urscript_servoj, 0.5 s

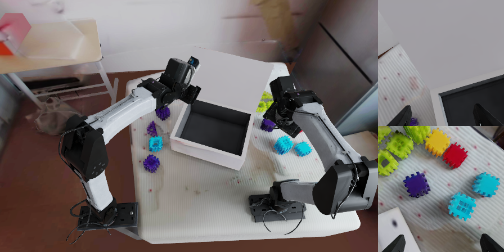R joints 4 70 61 -65 20 50, 250 -351 161, 28 -33 -90, -75 -66 0, 84. L joints -42 103 90 -28 -7 1, 401 -16 218, 64 -40 -65, -60 -80 -9, 69. Camera -172 22 865, 53 -3 -85, -7 -100 -1
servoj([0.0657, 1.2252, 1.0612, -1.1266, 0.3528, 0.8659]) # right
rq_move(30) # right
servoj([-0.7254, 1.8059, 1.5712, -0.4853, -0.1193, 0.0123]) # left
rq_move(70) # left

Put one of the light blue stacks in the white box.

servoj([0.1560, 1.3635, 0.8813, -1.0738, 0.5772, 1.5204]) # right
rq_move(31) # right
servoj([-0.3783, 1.5309, 1.1901, -0.8304, 0.5356, 0.9387]) # left
rq_move(74) # left
